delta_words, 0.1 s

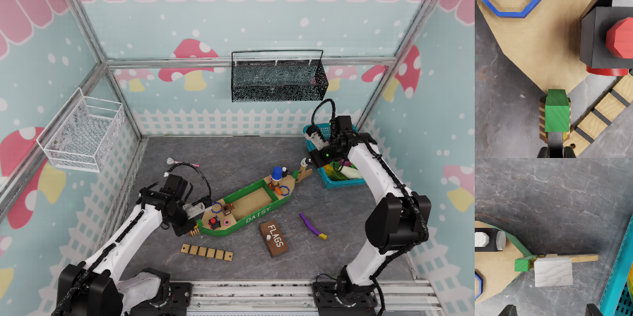R 291 687 548, -25 86 44, 87 0 50, 44. L -167 771 320, 24 96 14, 49 0 -87, 9. Camera 886, 0 78 63, 100 0 0

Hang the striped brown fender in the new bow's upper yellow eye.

R right 0 open 1 L left 1 down 1 near 1 open 14
